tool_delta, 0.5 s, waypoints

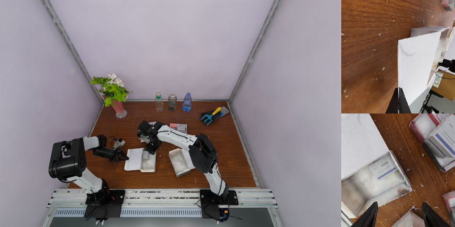R -108 788 372, -17 98 8, 48 2 87, 64. L -278 841 326, 77 64 -1, 64 -77 1, 1. Camera 889, 0 77 64, 100 0 0

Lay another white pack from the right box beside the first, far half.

R452650473490495575501 L500500500500500500499
